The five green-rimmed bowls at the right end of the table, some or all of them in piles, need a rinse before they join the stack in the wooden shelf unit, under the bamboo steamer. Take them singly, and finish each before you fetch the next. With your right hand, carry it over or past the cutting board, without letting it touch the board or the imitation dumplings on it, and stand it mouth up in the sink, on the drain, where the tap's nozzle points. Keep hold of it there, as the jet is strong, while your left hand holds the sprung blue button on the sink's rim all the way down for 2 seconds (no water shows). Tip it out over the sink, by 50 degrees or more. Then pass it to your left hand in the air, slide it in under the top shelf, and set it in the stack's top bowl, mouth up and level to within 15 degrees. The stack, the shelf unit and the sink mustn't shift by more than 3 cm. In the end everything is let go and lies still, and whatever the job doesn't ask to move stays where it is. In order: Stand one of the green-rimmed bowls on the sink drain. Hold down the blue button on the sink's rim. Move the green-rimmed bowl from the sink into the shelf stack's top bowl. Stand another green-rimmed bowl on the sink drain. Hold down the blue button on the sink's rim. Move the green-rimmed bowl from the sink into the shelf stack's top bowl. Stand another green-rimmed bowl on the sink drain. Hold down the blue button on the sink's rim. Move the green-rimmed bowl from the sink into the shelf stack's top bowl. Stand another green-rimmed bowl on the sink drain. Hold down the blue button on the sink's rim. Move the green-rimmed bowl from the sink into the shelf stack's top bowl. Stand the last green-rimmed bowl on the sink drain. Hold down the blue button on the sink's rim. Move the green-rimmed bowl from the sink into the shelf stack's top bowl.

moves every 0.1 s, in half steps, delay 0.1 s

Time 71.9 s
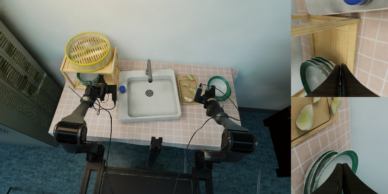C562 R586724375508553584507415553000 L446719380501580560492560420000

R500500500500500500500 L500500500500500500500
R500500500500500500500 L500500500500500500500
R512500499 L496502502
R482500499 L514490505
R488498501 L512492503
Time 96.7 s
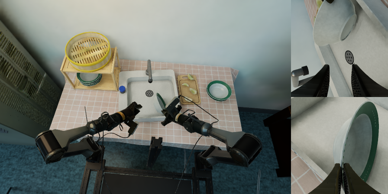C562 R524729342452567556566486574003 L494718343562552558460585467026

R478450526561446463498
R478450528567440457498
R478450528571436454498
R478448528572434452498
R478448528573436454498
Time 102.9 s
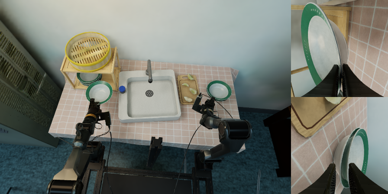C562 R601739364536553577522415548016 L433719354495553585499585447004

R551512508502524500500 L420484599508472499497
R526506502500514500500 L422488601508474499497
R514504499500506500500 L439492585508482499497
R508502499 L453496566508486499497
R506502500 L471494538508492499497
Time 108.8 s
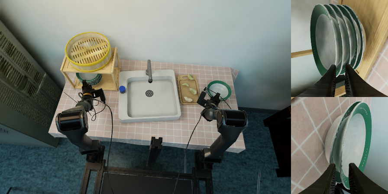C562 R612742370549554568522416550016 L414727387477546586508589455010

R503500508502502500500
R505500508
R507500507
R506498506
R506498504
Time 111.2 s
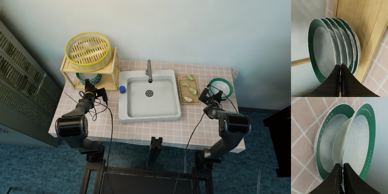C562 R611735372545555570529416546003 L421725386484553583507584447000

R396446508508456503498 L594482476462528499500
R358460509504442498498 L598482472460528499500
R330474507502434496498 L602480472458528501500
R324480506502432496498 L606478472456526503500
R324484502504434498498 L603480478458524503500
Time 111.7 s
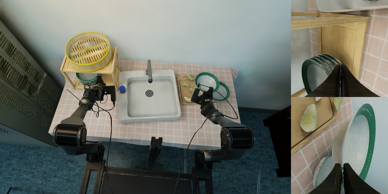C562 R588727374519553582515416551003 L442719382501573568496568427000

R322486502504436498498 L597484482458522505500
R321488500506438498498 L582498497462518505500
R322490502506440500498 L571504508466516507500
R322500502506442500498 L554516518472512506500
R321510500504442502498 L542524523478508504500
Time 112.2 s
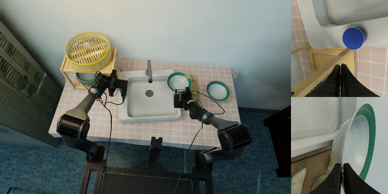C562 R549728373479554581488416553003 L462715382507588548481548414000

R329526498504446502498 L526540518484506503500
R337534499504450504498 L517552513488504503500
R372536500506462504498 L508560505492504501500
R400536502506472506498 L506560506
R440532505508484505498 L502560496
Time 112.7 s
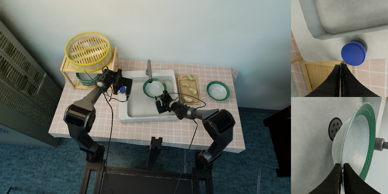C562 R522741371456558569469419550003 L465723384507591541478541412000

R466530507509492507498 L497560488
R481518510511496507498 L497554490
R485512507509498507498 L500546496
R490506501504498506498 L500542498
R492504497 L500544494
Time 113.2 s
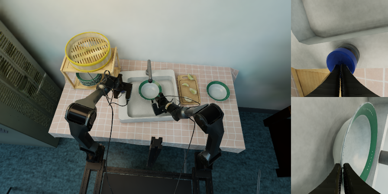C562 R518746373453554570471416545003 L464731382507591541478542412000

R494502494 L499550488
R494502494 L496560480
R496502494 L494568476492500503500
R496502494 L492574471490500503500
R496502494 L489580467486498505500
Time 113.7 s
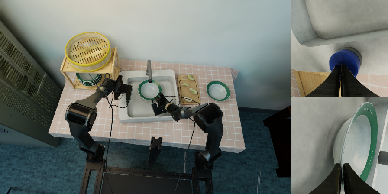C562 R518746372453554570471416545003 L465733384510587548479549415000

R496502496 L487586461482500505500
R498502496 L487582459481500508500
R498502496 L484580455477500508500
R500502496 L484582451473500510500
L482580449473500510500
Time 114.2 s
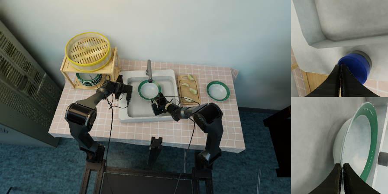C562 R518746372452553570471415545003 L466733386512584553480554418000

L482580449473500510500
L482580449473500510500
L482580449471500510500
L482582449471500510500
L482580449471500510500
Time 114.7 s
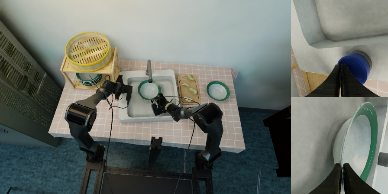C562 R517746372452553570471415545003 L466733386512584553480555419000

L482580449471500510500
L482580449471500510500
L482582449471500510500
L482580449471500510500
L482580449471500510500
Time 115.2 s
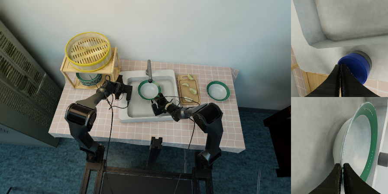C562 R517746372452553570471415545003 L466733386512584553480555419000

L482580449471500510500
L482582449471500510500
L482580449471500510500
L482580449471500510500
L482580449471500510500
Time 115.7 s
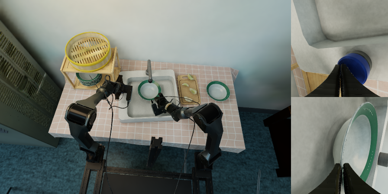C562 R517746372452553570471415545003 L466733386512584553480555419000

L482580449471500510500
L482582449471500510500
L482582449471500510500
L482580449471500510500
L482580449471500510500
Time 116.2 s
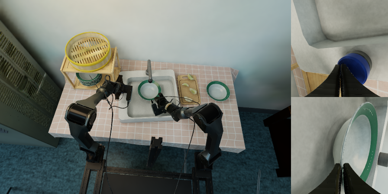C562 R517746372452553570471415545003 L466733386512584553480555419000

L482582449471500510500
L482582449471500510500
L490536473471500510500
L498490498473500510500
L495468490471500510500
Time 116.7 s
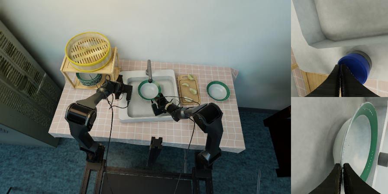C562 R517746372452553570471415545003 L466732386510586549479551416000

L495448484479500508500
R498478504504500502498 L502446474490504503500
R494456506510500505498 L516434471504508498500
R494432506513500507498 L536442453515518493526
R493408511515500509498 L553454436521526490526
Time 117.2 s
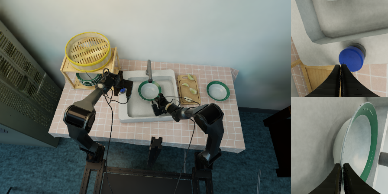C562 R518745370452555569470416546003 L468719381511589545476546415008

R496402500511500509498 L571478406531538486518
R501408484507500507498 L588490391540546479500
R505426463499500508498 L593500384546550474500
R506438449495502510498 L593502384548552470500
R508444429484508521498 L582504395546550470500
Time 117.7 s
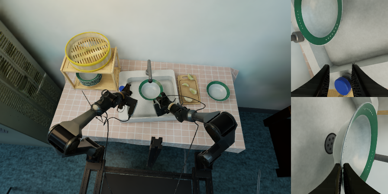C562 R520733363451556567471417548003 L484718358538572558460569440026

R511442415476512532498 L571502406542548473500
R510446421467524545498 L553498432532536477500
R507450435464534553498 L540496449525528482500
R499456458459544561498 L522494474517516491500
R496458474453552570498 L511494489510508495500
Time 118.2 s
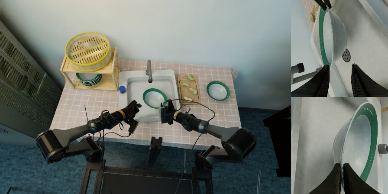C562 R524728345448561560499429571003 L494719343562553558460584465026

R492462495450560574498 L504496500506504498500
R488464505450562576498
R487466511457556570498
R487464513461554565498
R487464515472540552498
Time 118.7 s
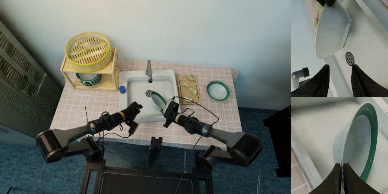C562 R523727342448562559555472578003 L495718343563552558460586467026

R485462517483530541498
R487464517494518529498
R487464517503508516498
R487464517518492501498
R487466517529482488498
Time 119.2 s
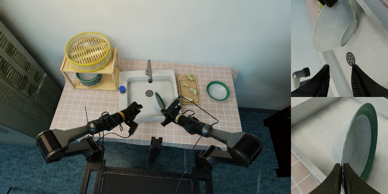C562 R523727342448562559568489572003 L495718343564551558461586468026

R487464519546464470498
R487464519557452457498
R487464519564444449498
R487466517570438442498
R487464519571436440498
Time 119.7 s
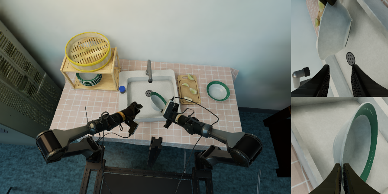C562 R524728342448562559531450581003 L495718343564551558461586468026

R487464519571434440498
R487464519566440447498
R487464519560446453498
R487464519551456464498
R487464519546464470498
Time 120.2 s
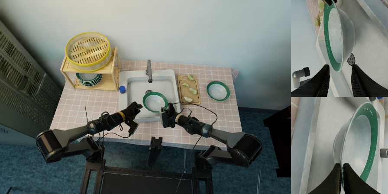C562 R525728342447562558474423558003 L495718343564551558461586468026

R487464519533480485498
R487464519524490496498
R487464519515498507498
R487464519511500509498
R487464519511500509498
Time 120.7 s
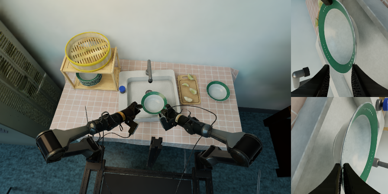C562 R525729342448562558460422548003 L495718343563551558460586467026

R487464519511500509498
R487466519511502509498
R489470517509502507498
R493478513506500506498
R496490506
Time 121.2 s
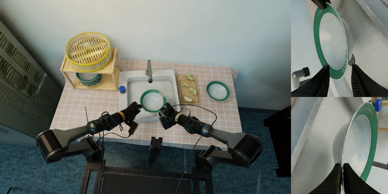C562 R523725344446558561463418544003 L495718343563551558460586467026

hold
hold
hold
hold
L509510507
L517520517502500502500
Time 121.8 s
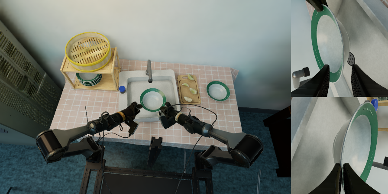C562 R523724345445557561464418544003 L495719343563552558460586467026

L522520520
L524514520
L524506520
L526504522
L519500517
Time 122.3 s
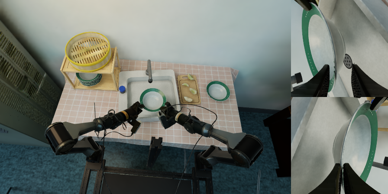C562 R523724345445557561464418544003 L498724346562553558458585468026

L515496511
L508494505
L506492504
L506492504502500496475
L504494504502500496475
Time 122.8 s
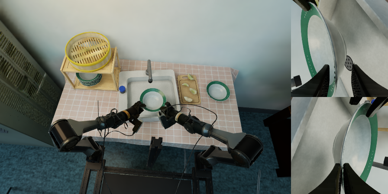C562 R523724345445557561464418544003 L499725347563552558459585468013

L504494502502500498488
hold
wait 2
R500500500500502500514
R500500500500502500514
R500500498500500500510
